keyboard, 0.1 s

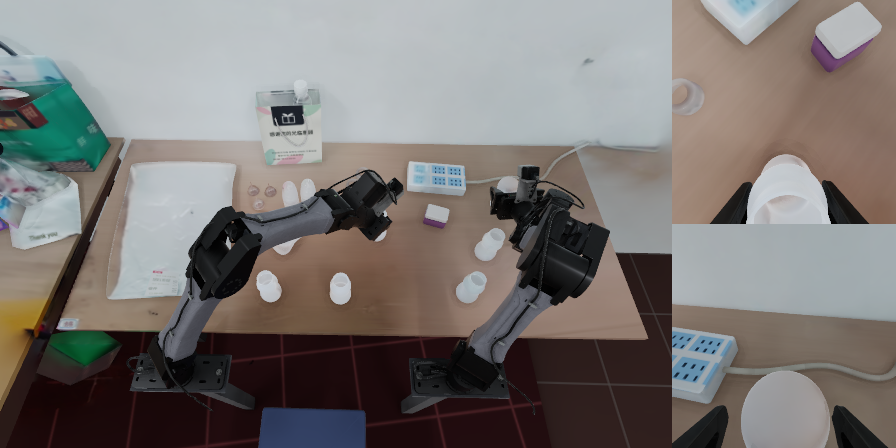R 455 828 591, -4 35 93, 100 -2 5, 76. L 107 837 502, 47 80 37, 61 1 -79, 50. Camera 914, -1 86 51, 100 1 0

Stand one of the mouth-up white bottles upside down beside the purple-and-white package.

R> a1 r8 L> a2 r7 s2 k1 q1 l1 x5
